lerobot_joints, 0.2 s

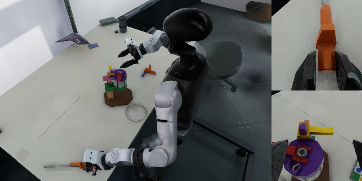R joints -46 -45 15 -32 90 62 -30, 308 -19 240, 65 63 -43, 68 -73 -4, 75. L joints 20 42 8 9 -57 4 11, 202 414 33, 69 46 -55, 54 -84 -2, 19. Camera -109 506 825, 34 -54 -77, -84 -53 0
{"right_j1.pos": -45.7, "right_j2.pos": -44.9, "right_j3.pos": 14.9, "right_j4.pos": -32.5, "right_j5.pos": 89.8, "right_j6.pos": 62.1, "right_j7.pos": -30.1, "right_grip.pos": 89, "left_j1.pos": 19.7, "left_j2.pos": 42.4, "left_j3.pos": 8.5, "left_j4.pos": 9.2, "left_j5.pos": -56.9, "left_j6.pos": 4.3, "left_j7.pos": 11.3, "left_grip.pos": 23}

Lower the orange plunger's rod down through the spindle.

{"right_j1.pos": -36.0, "right_j2.pos": -47.7, "right_j3.pos": 8.4, "right_j4.pos": -36.3, "right_j5.pos": 75.4, "right_j6.pos": 53.4, "right_j7.pos": -11.0, "right_grip.pos": 90, "left_j1.pos": 18.8, "left_j2.pos": 46.1, "left_j3.pos": 10.2, "left_j4.pos": 2.3, "left_j5.pos": -61.3, "left_j6.pos": 8.7, "left_j7.pos": 12.0, "left_grip.pos": 6}
